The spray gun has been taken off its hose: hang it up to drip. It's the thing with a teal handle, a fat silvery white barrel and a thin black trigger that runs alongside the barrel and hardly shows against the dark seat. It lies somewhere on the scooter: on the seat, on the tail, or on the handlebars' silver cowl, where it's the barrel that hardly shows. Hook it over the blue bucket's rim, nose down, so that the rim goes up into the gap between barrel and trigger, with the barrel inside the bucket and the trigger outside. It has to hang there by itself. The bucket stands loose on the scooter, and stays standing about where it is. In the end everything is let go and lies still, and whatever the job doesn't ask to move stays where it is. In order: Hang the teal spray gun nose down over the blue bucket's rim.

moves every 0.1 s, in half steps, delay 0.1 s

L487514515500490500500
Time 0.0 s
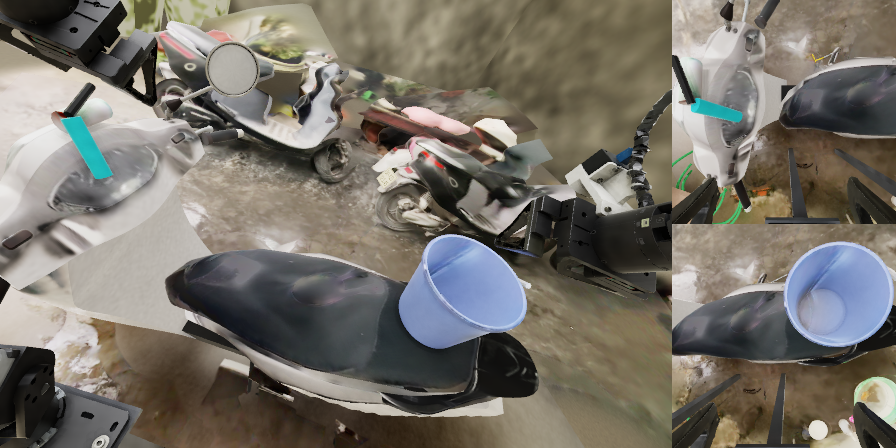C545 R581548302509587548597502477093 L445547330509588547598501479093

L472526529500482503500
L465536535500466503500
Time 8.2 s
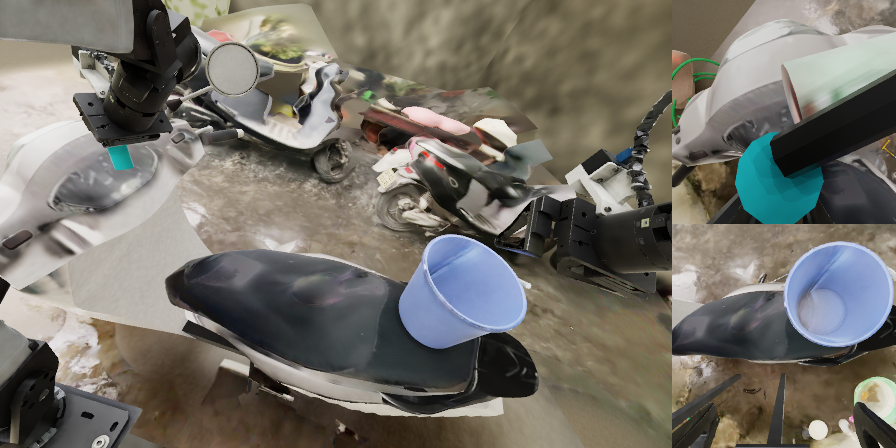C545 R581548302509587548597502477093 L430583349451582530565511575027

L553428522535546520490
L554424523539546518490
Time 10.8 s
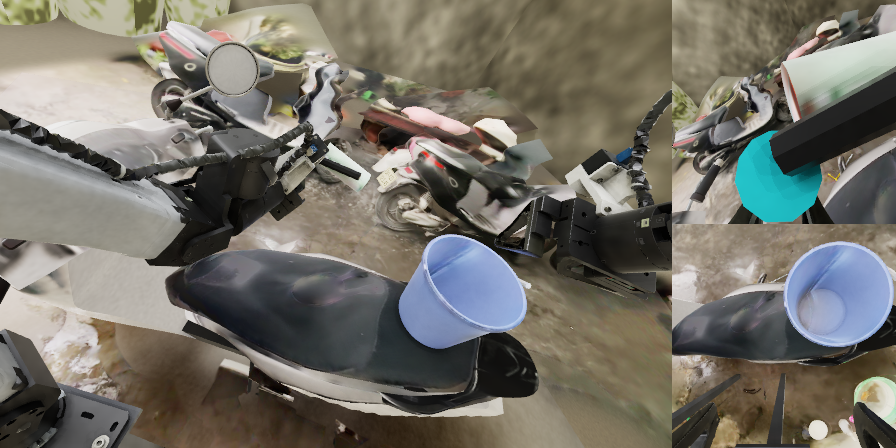C545 R581548302509587548597502477093 L507574351546516587574547452027

L594400489564544498490
L594394489567544498490
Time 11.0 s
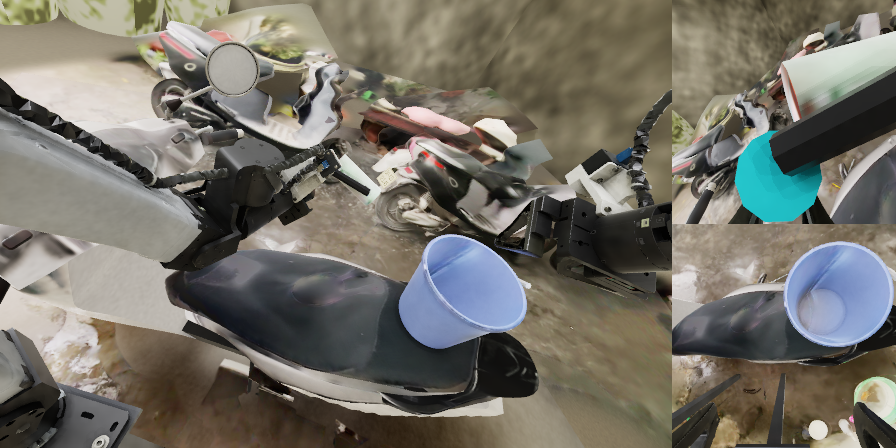C545 R581548302509587548597502477093 L513576350555513583566554448027

L597386490570544496490
L595382488570544496490
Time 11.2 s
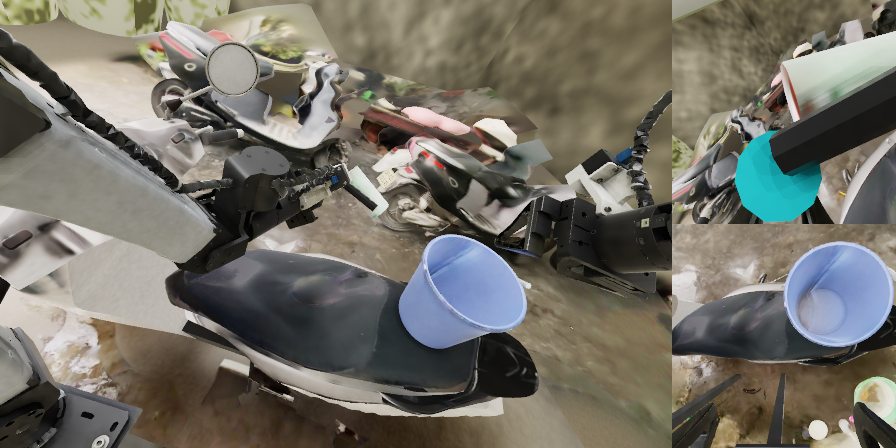C545 R581548302509587548597502477093 L519576350562508578558562447027

L595386485570542496490
L593394482568542497490
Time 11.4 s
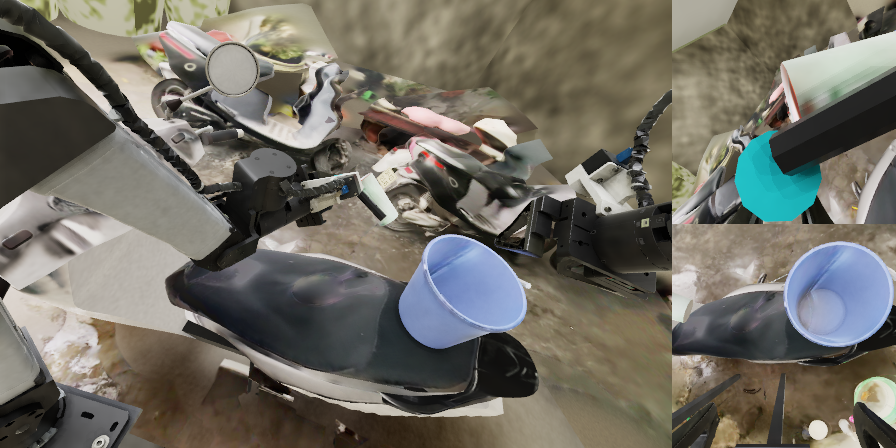C545 R581548302509587548597502477093 L526575350570503572551569448027

L591400481567542498490
L588408481568540500490
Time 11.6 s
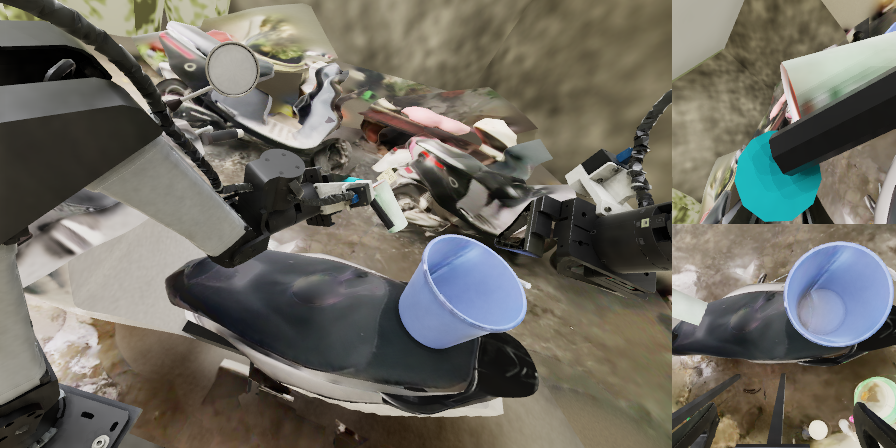C545 R581548302509587548597502477093 L533574350576499565543576451027

L587412479566540501490
L587418477566540501490
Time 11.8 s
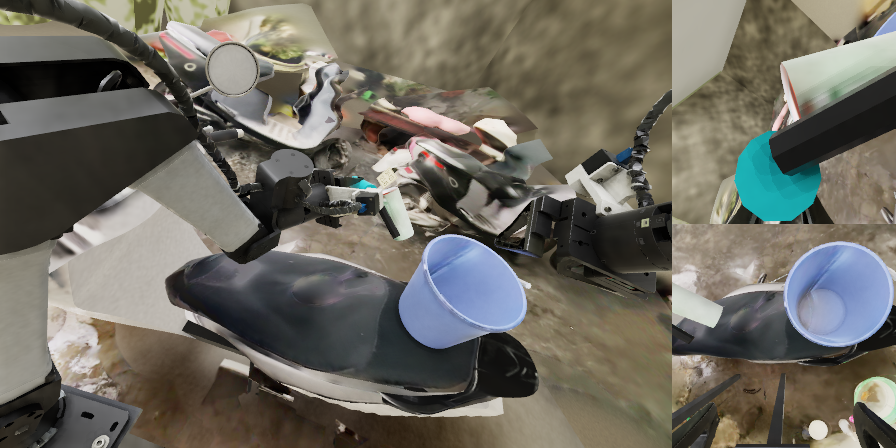C545 R581548302509587548597502477093 L539573350582495557535583456027

L587422474565540500490
L587428474565540500490
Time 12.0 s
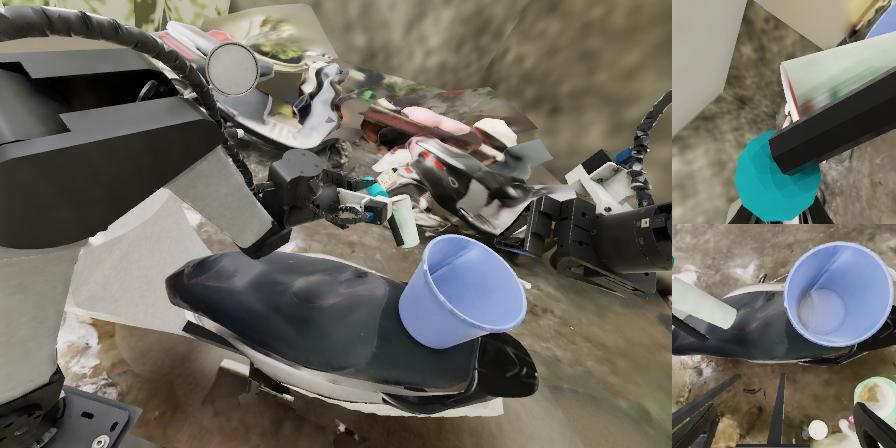C545 R581548302509587548597502477093 L545573350587493548528588463027

L586434475564538501490
L585438474562538502490
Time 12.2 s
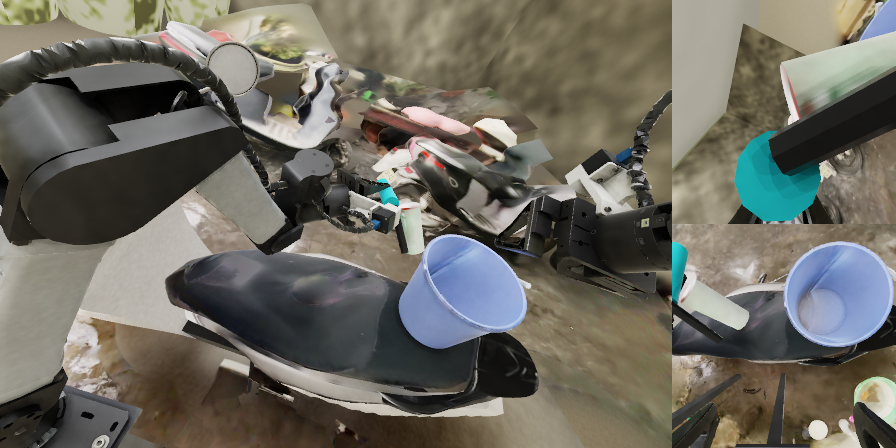C545 R581548302509587548597502477093 L552573350591491539522593471027

L585444474561538504490
L586454475558538504490
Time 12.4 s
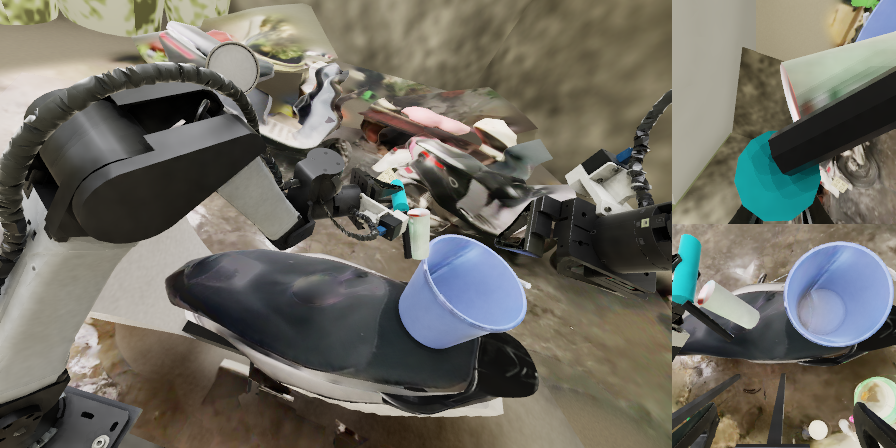C545 R581548302509587548597502477093 L558571349595489530517597481027

L586464475556538505490
L584474476556538505490
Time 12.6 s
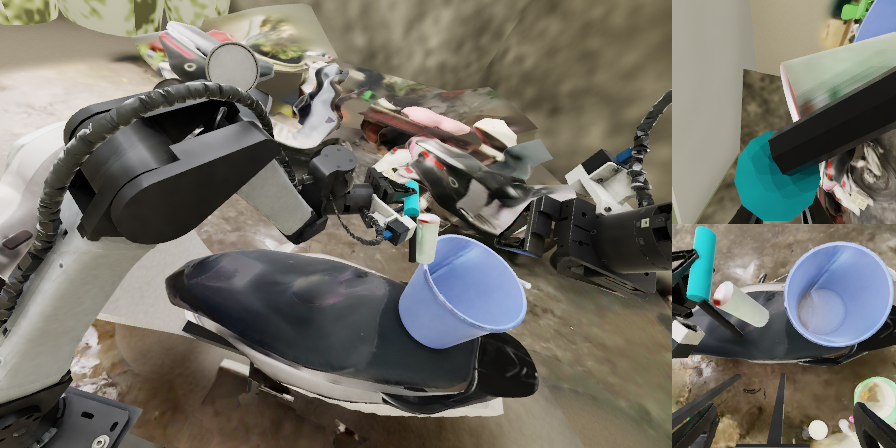C545 R581548302509587548597502477093 L565571348597488520513599491027

L584478476555540504490
L584480476554540502490
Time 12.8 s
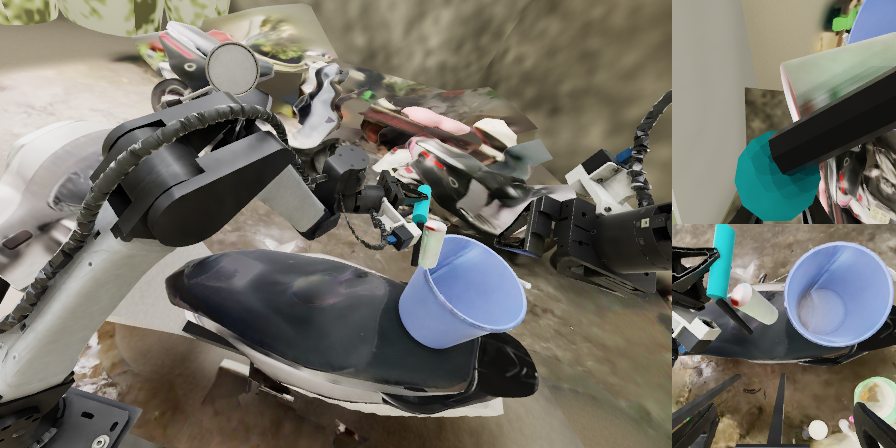C545 R581548302509587548597502477093 L572572348599490510510599502027

L577482475550538501490
L558480474538530500490
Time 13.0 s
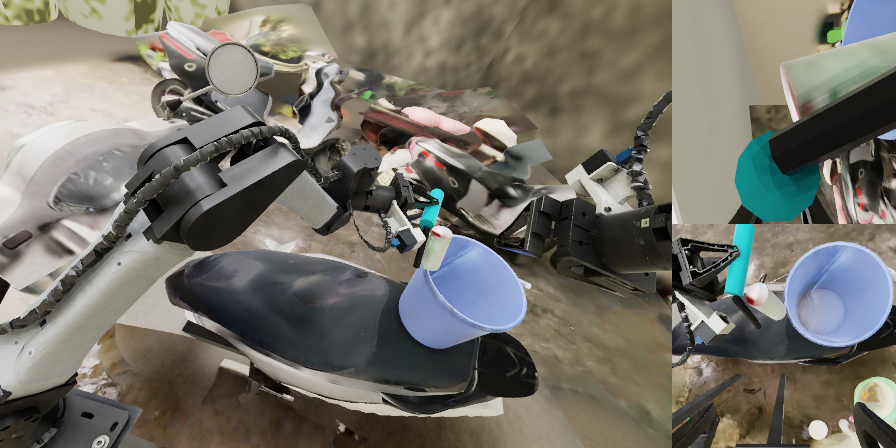C545 R581548302509587548597502477093 L579573348600491500509599512027

L548480475530524497490
L540476479523520495490
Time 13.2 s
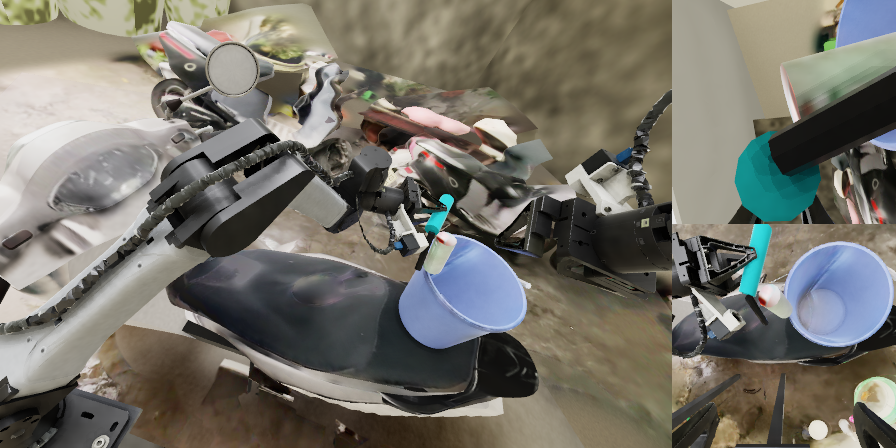C545 R581548302509587548597502477093 L582575346600493493508598517027

L539472486519516494490
L533472486516514494490
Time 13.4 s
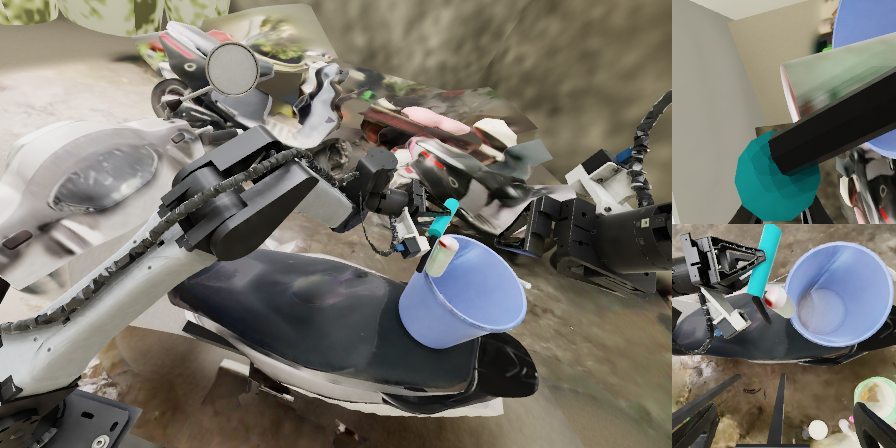C545 R581548302509587548597502477093 L586576346599493490509597520027

L526470487513512493490
L522468488513510493490
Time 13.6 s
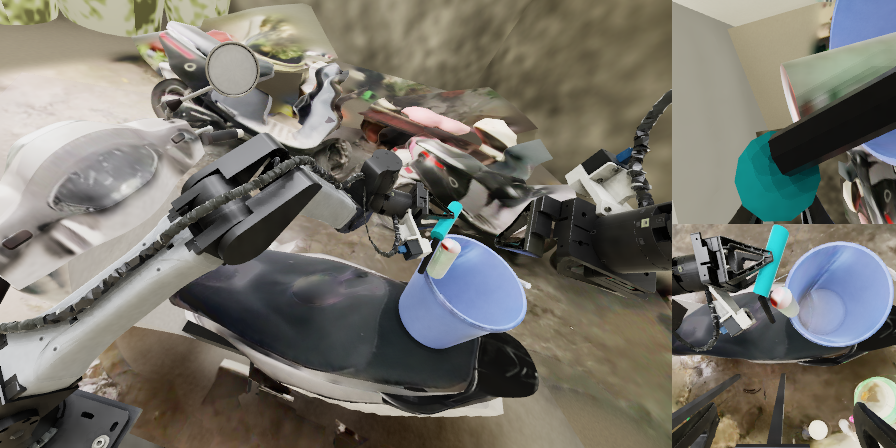C545 R581548302509587548597502477093 L588577346599494487509597522027

L522466488512510492490
L522466491512510492490
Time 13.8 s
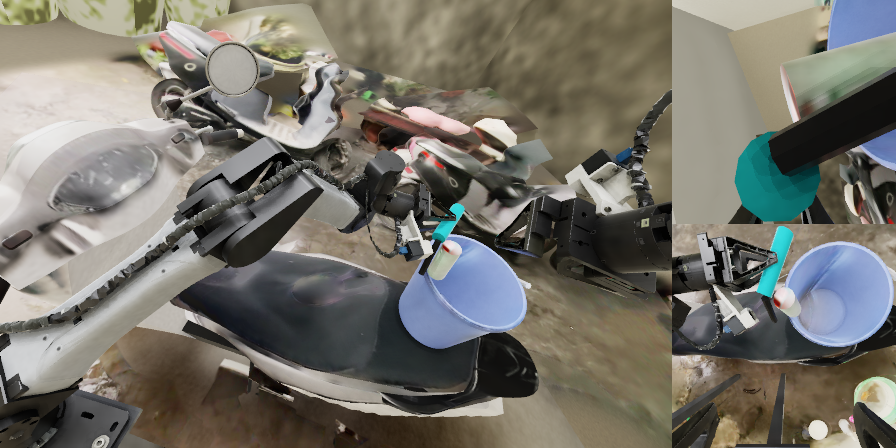C545 R581548302509587548597502477093 L589577346599494486509597523027

L523466490512510492490
L517464489512508492490
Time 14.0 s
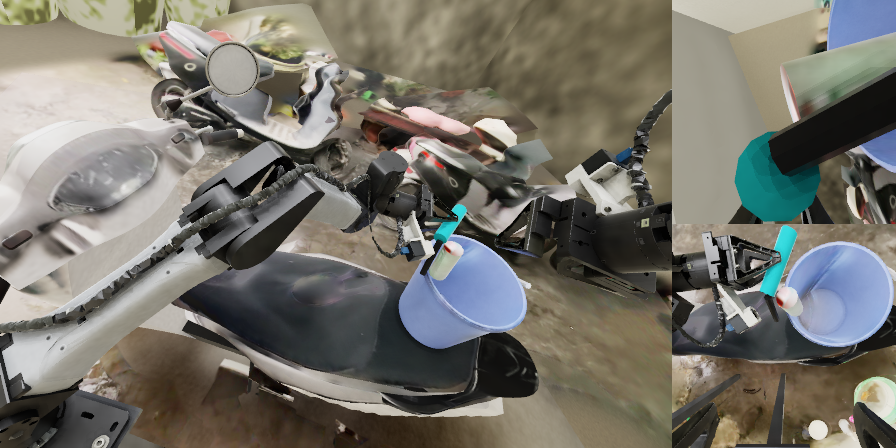C545 R581548302509587548597502477093 L591578346599494485509597523027

L510464488509506492490
L506460489509506492490
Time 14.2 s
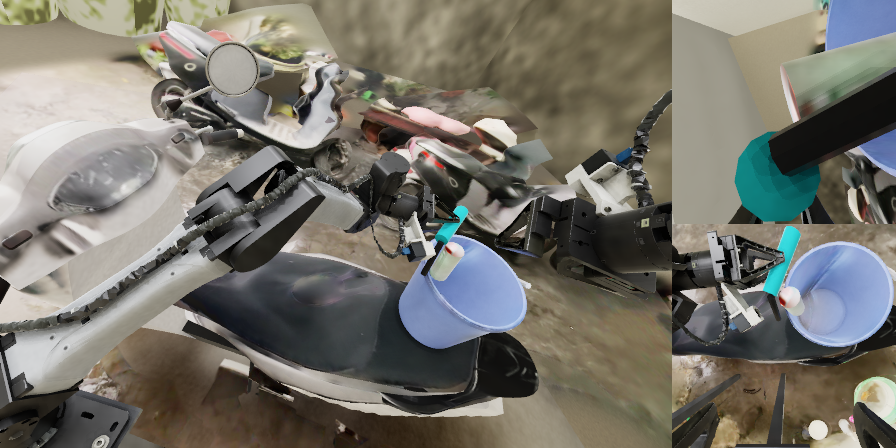C545 R581548302509587548597502477093 L591579346599495484509597524027

L505458490509504489490
L503456492509504489490
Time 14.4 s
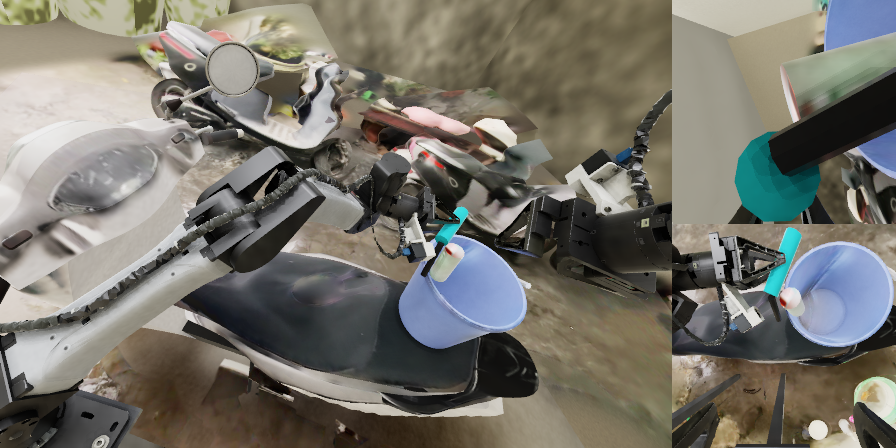C545 R581548302509587548597502477093 L591579346599495484508597524027

L503456492509504489490
L503458492509504489490
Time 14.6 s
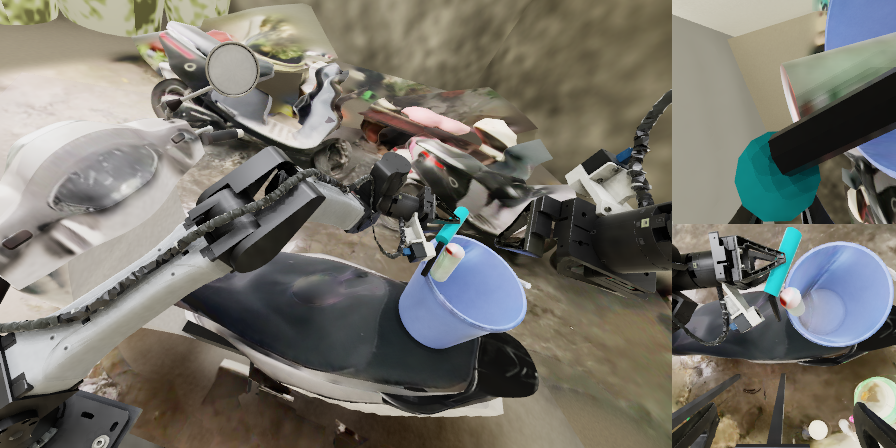C545 R581548302509587548597502477093 L592577345598495484509597524027

L502468493506504492490
L500480494503502494490
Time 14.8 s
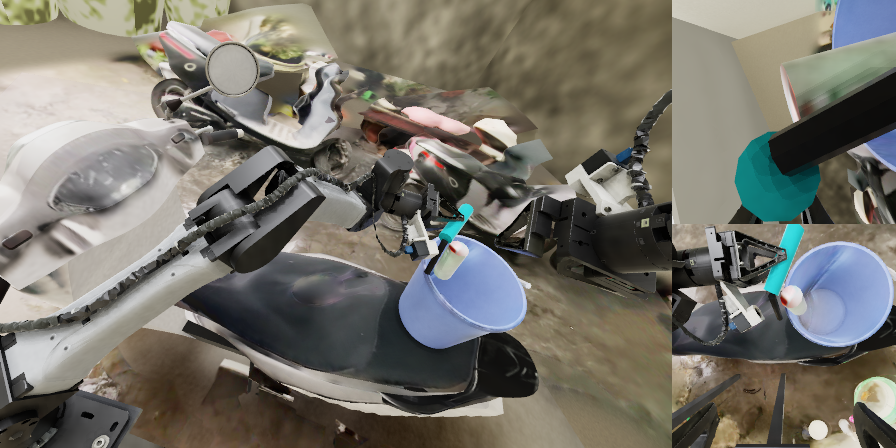C545 R581548302509588548597502477093 L592574345598492482512596527027

L499492499
hold
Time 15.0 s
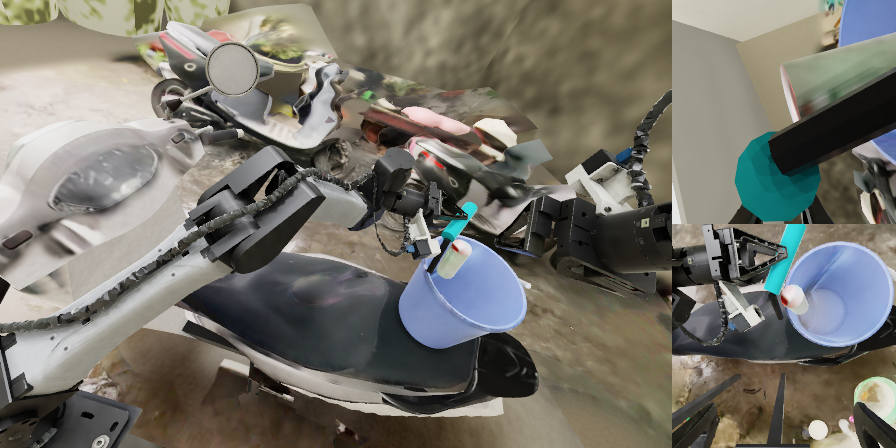C545 R581548302509588548597502477093 L592573344598491481514595528027

hold
hold
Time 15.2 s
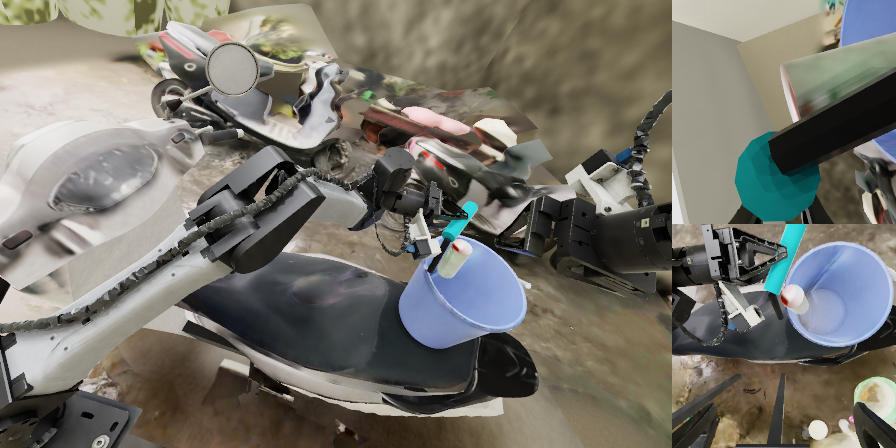C545 R581548302509588548597502477093 L592573344598491481514595528027

hold
L504516502500500503490
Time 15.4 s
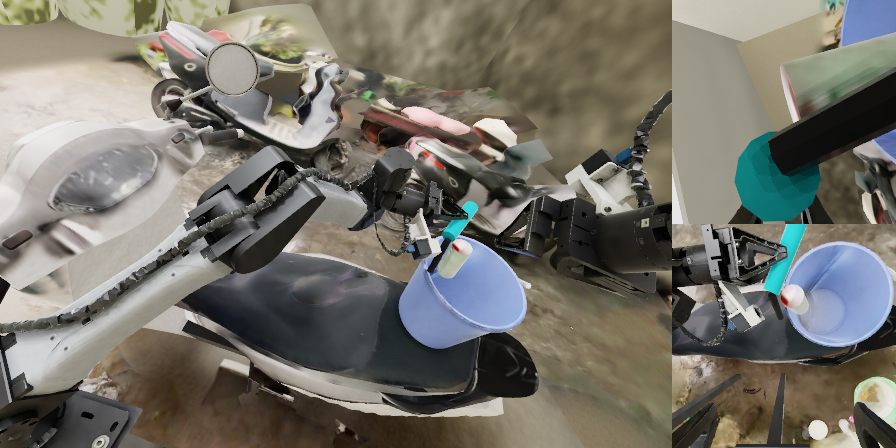C545 R581548302509588548597502477093 L592573344598491481514595527027

L510530505500500506490
L510550505
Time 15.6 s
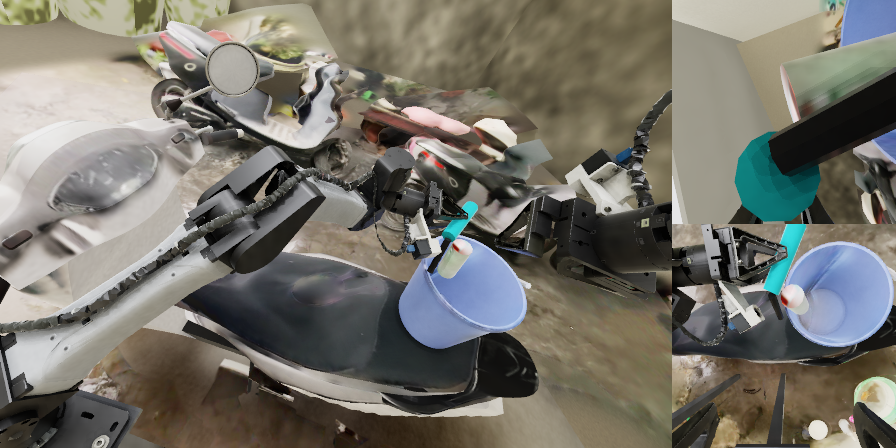C545 R581548302509588548597502477093 L592573344598491481514595527027

L511570503501500507490
L510580502501500507490
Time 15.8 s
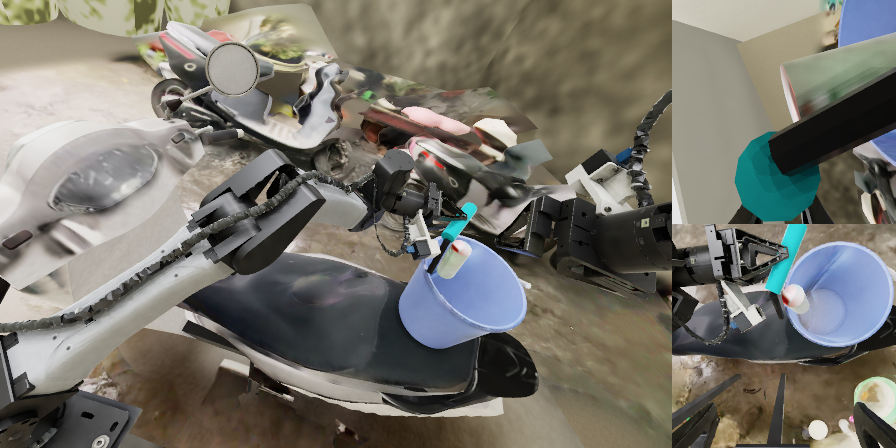C545 R581548302509588548597502477093 L593577345598492481513596527027

L511572500
L508546500
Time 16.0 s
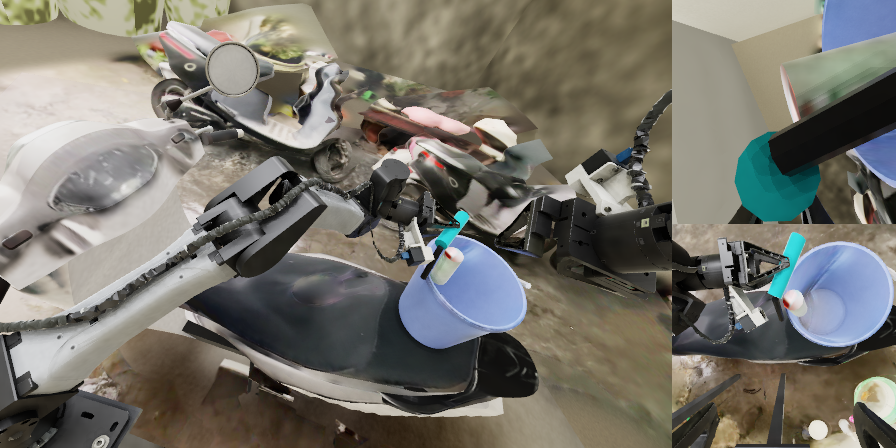C545 R581548302509588548597502477093 L593584345598494482510596525027

L508530500506500497490
L506526500
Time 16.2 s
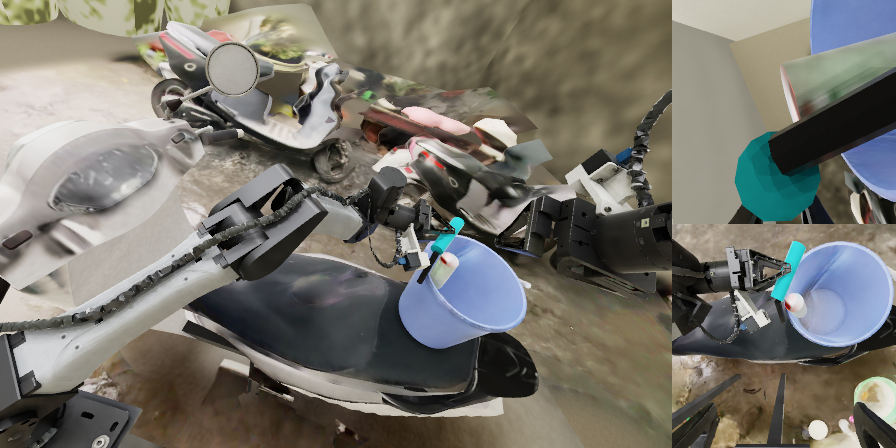C545 R581548302509588548597502477093 L594586345598494482510596525027

L506528500
L507528499
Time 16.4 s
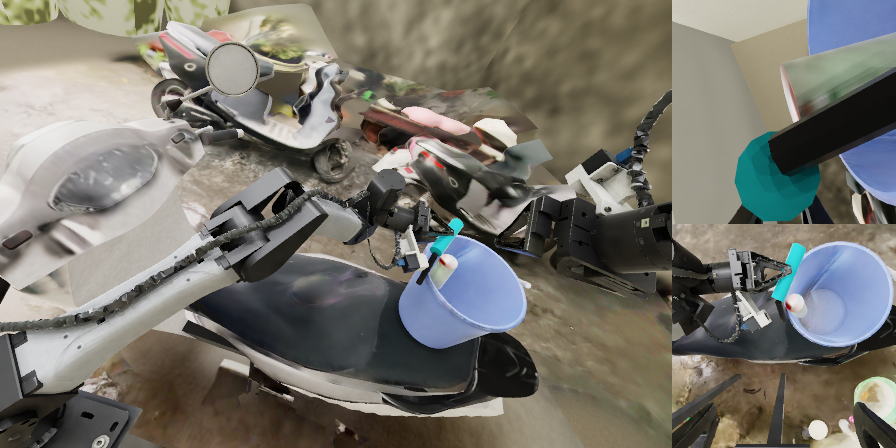C545 R581548302509588548597502477093 L594588345598494482511596526027

L507524499
L506524500
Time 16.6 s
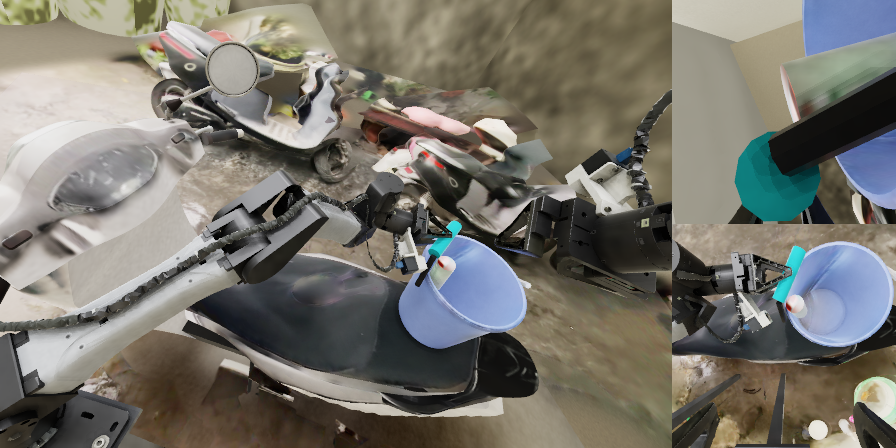C545 R581548302509588548597502477093 L595590345598494481511596526027

L506524500
L506522500
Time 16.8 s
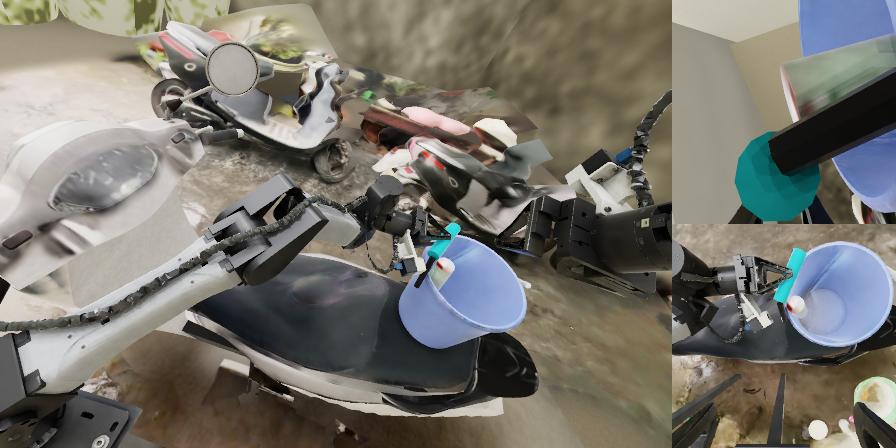C545 R581548302509588548597502477093 L595591345598494481511596526027

L504518499
L501512499
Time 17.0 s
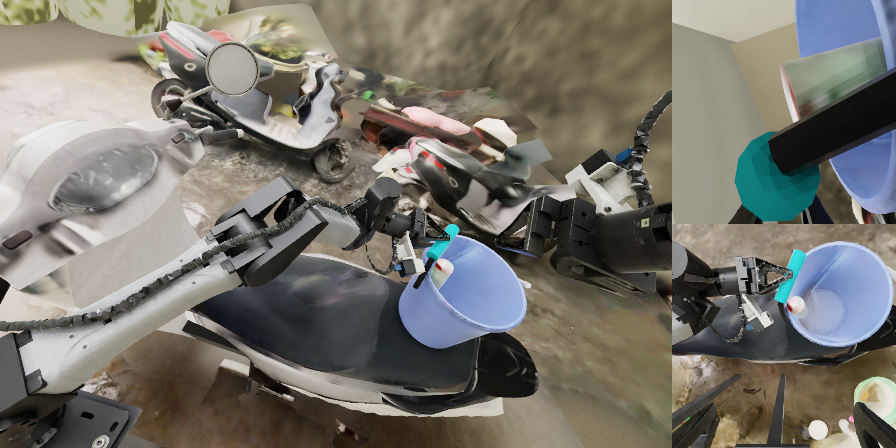C545 R581548302509588548597502477093 L595592345598494481511596526027

L501508499
L501510499
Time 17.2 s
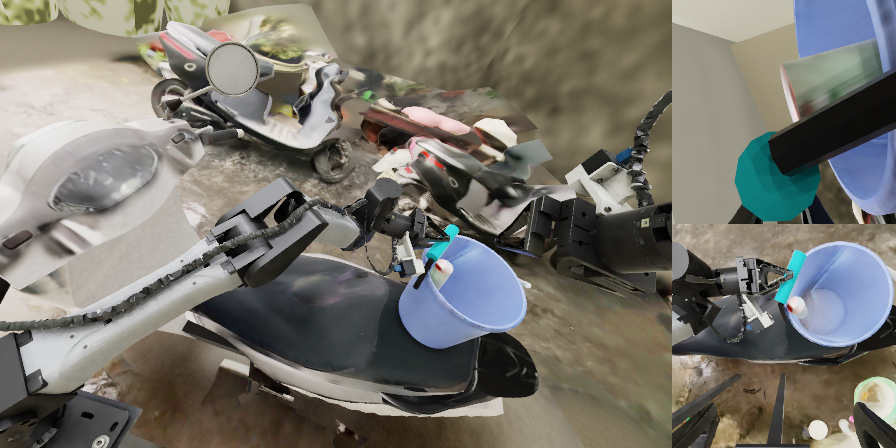C545 R581548302509588548597502477093 L595592345598493481511596526027

L501510499
L501510499
L501508499
L501508499
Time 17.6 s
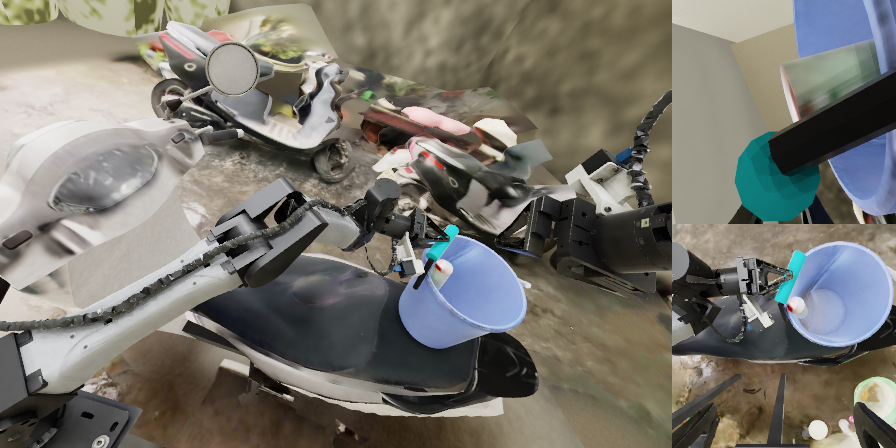C545 R581548302509588548597502477093 L595593345598493481512596527027

L500506500
L501504501
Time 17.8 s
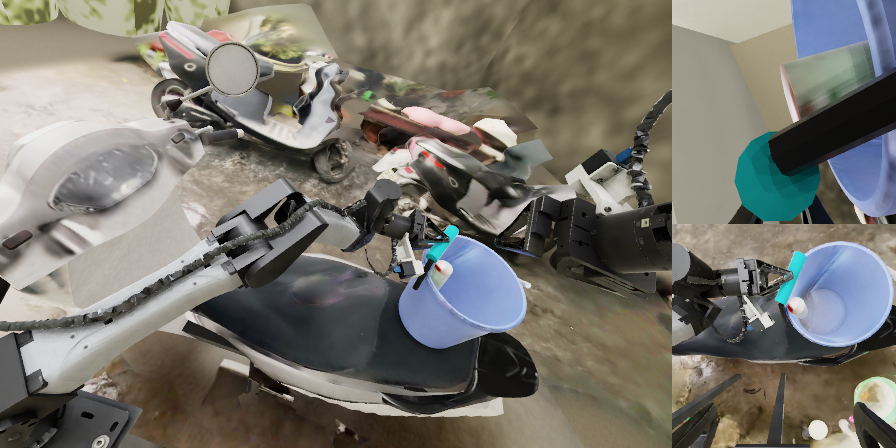C545 R581548302509588548597502477093 L595593345598493481512595527027

hold
hold
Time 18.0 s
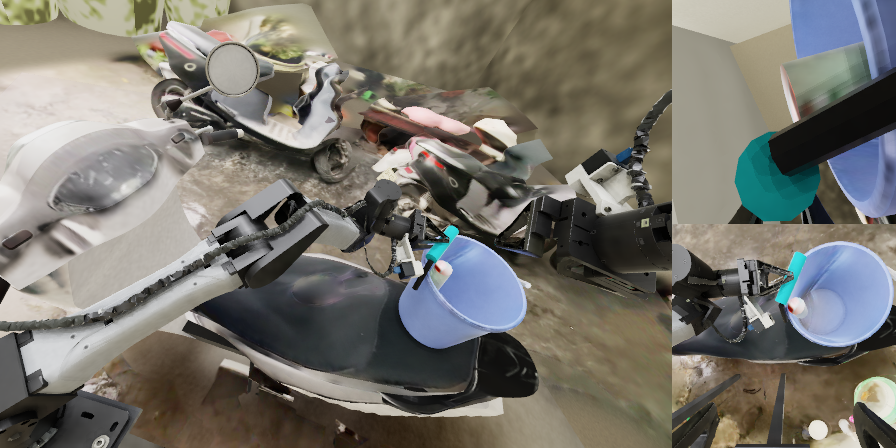C545 R581548302509588548597502477093 L596594345598493481512595528027

hold
hold
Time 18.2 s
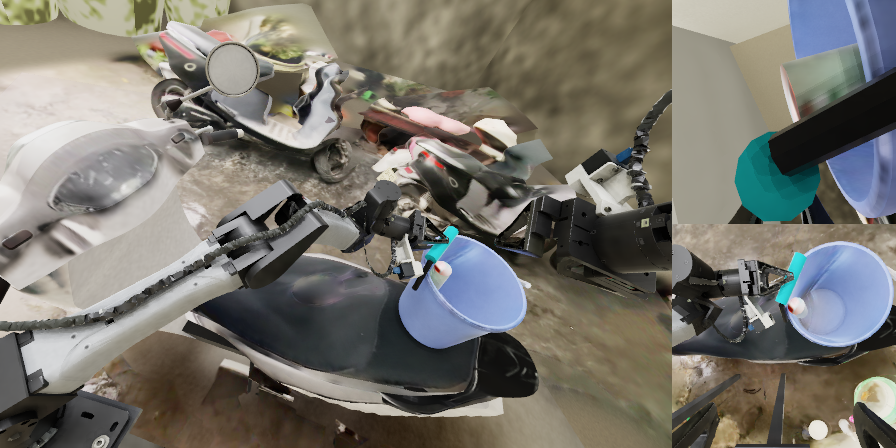C545 R581548302509588548597502477093 L596594345598494481512595528027

hold
L500498500499500501532
L500498500499500501532
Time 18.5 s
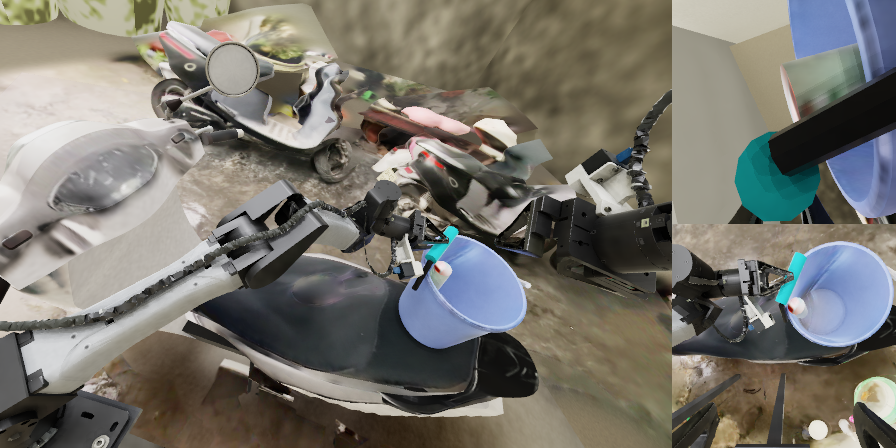C545 R581548302509588548597502477093 L596594345598494481511595528031

L500498500500500500527
hold
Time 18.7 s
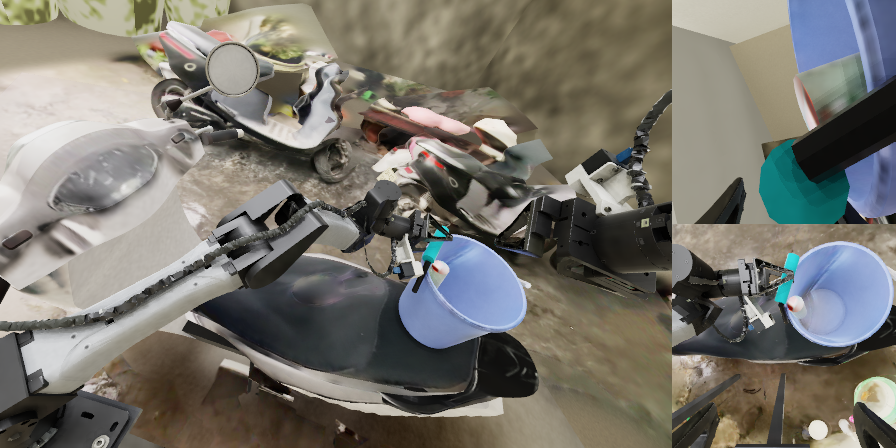C545 R581548302509588548597502477093 L596594345598494481511595528057

hold
hold
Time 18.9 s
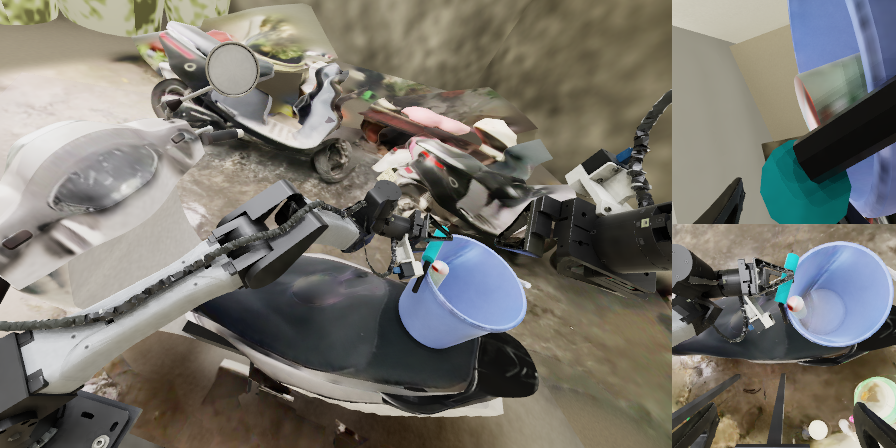C545 R581548302509588548597502477093 L596594345598494481511595528057

hold
L477494505
L456488508
L437464509
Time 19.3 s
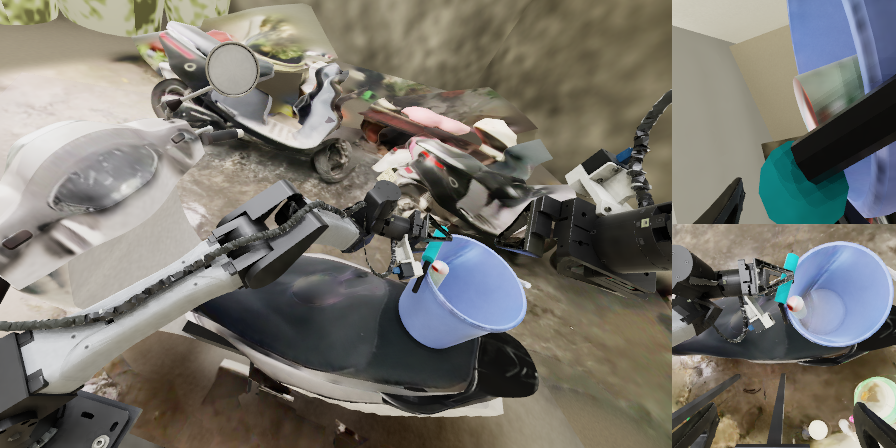C545 R581548302509588548597502477093 L594597344598495481510596526057

L426420517
L436386516505500493500
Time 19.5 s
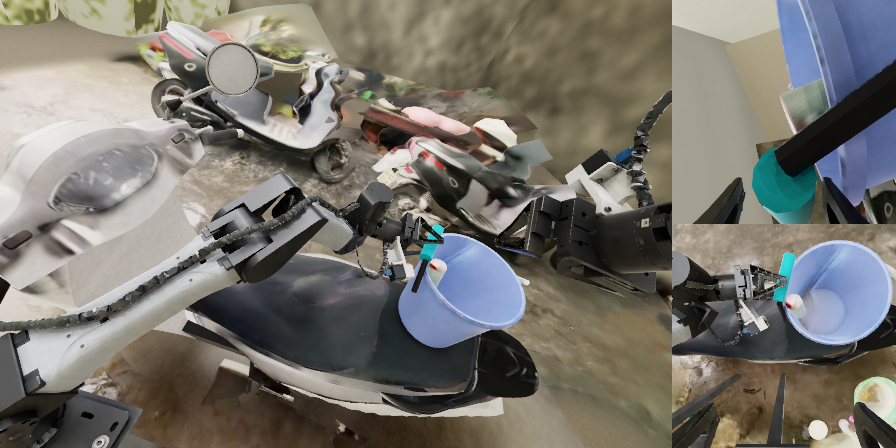C545 R581548302509588548597502477093 L589597345598497482507597524057

L449364512507500490500
L469390502506502492500
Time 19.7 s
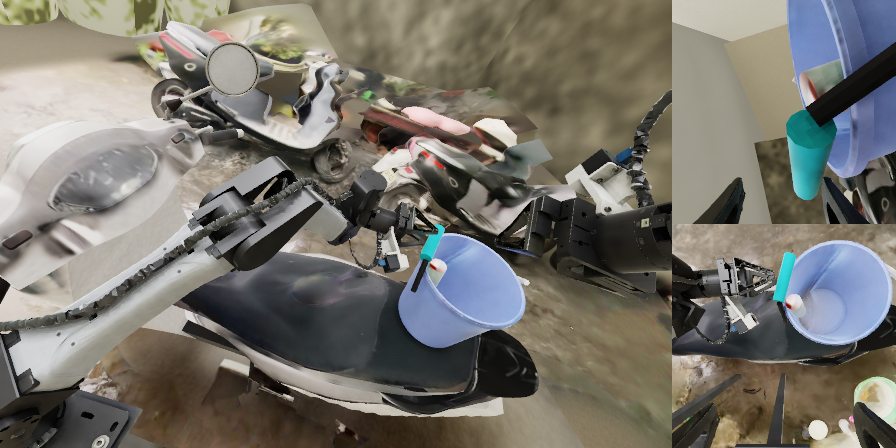C545 R581548302509588548597502477093 L585588348598496482509596526057

L482432495
L490478495
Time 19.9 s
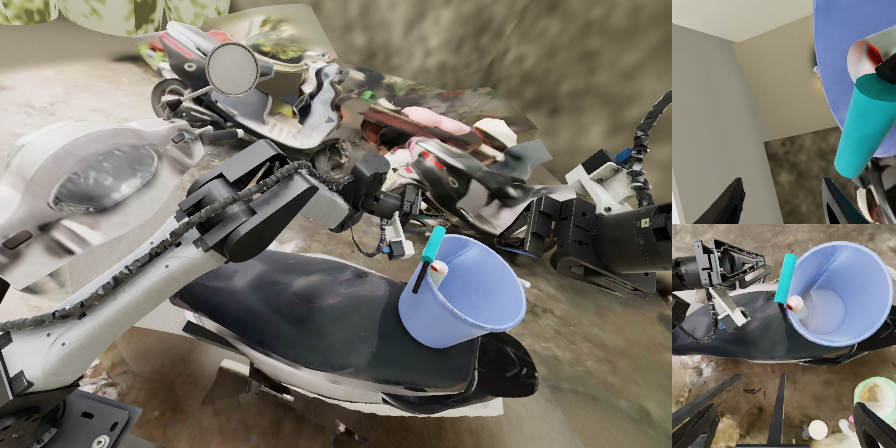C545 R581548302509588548597502477093 L584579347598493481513595530057

L492502500493500504500
L492504500493500504500
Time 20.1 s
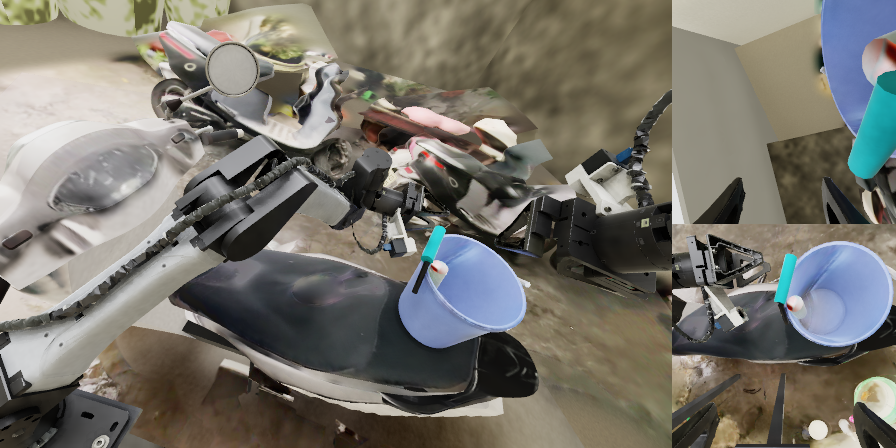C545 R581548302509588548597502477093 L584580347598493480513595529057

L493498501
L494488503
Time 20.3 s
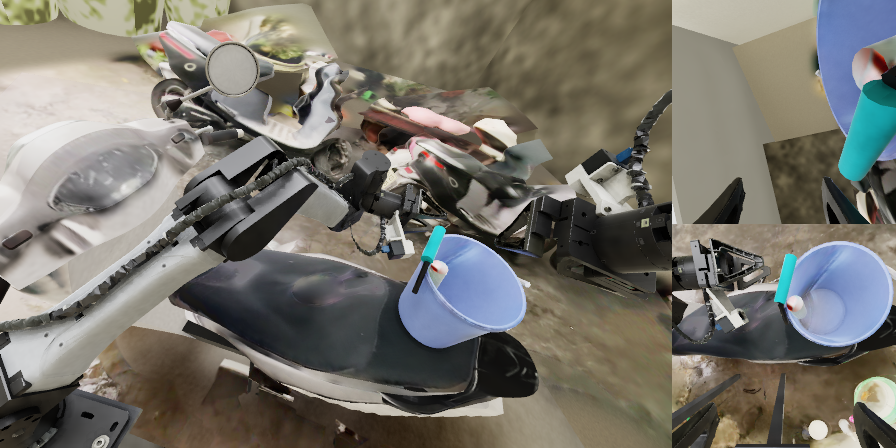C545 R581548302509588548597502477093 L583582346598495480511596527057

L496480504
L497480503
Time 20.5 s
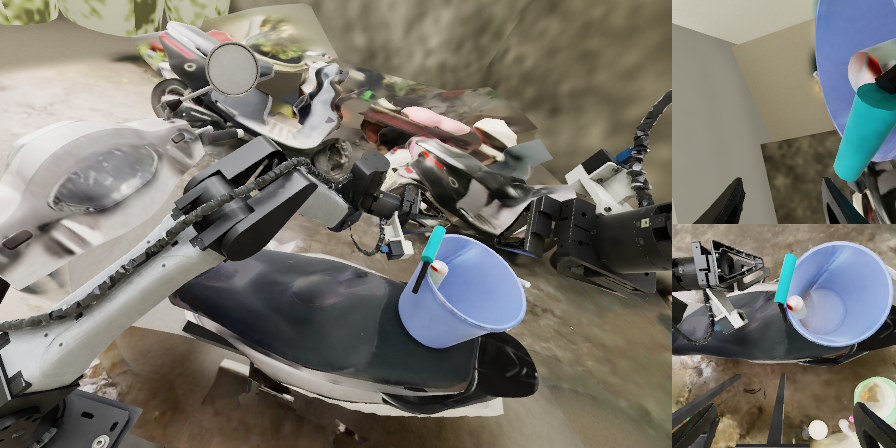C545 R581548302509588548597502477093 L583581347598495480510596526057

L497486500
L499494499
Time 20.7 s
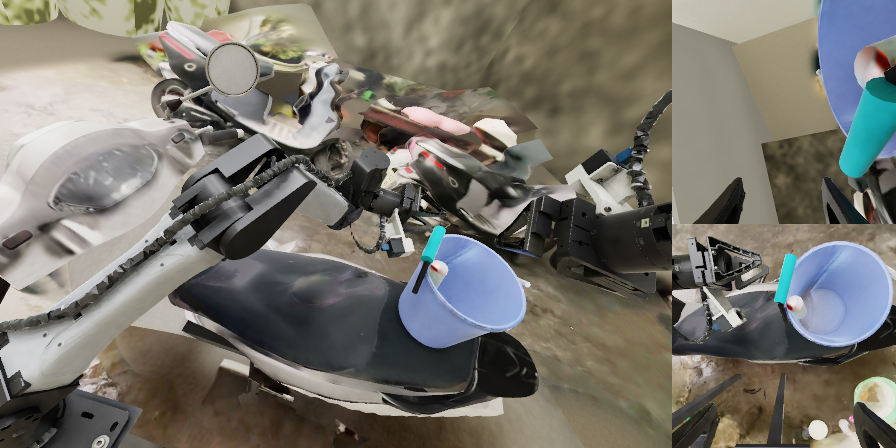C545 R581548302509588548597502477093 L583579347598494481511596527057

hold
L500504500
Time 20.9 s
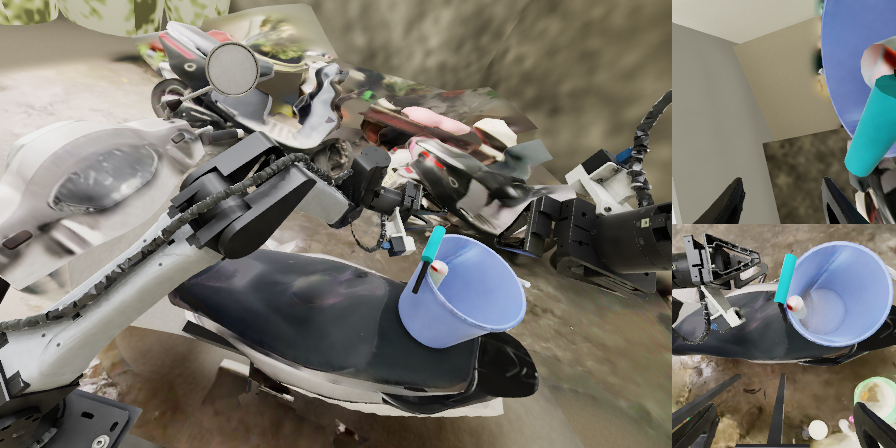C545 R581548302509588547597502477093 L582579347598494481511596527057

hold
hold
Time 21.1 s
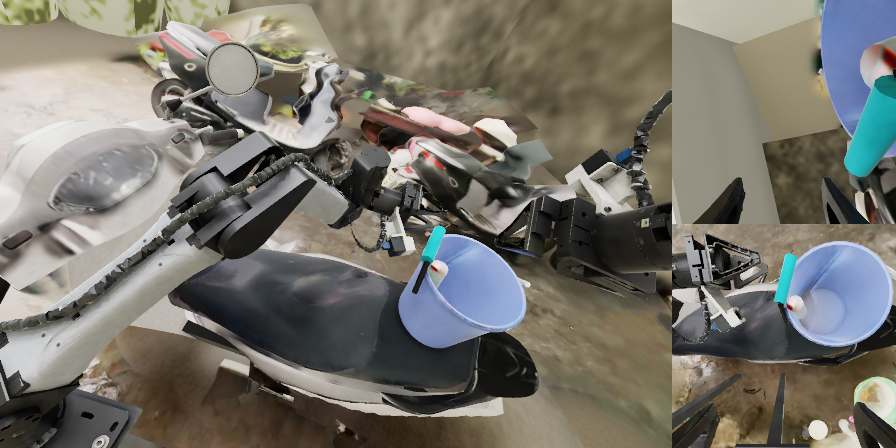C545 R581548302509588547597502477093 L582579347598494481511596527057

hold
hold
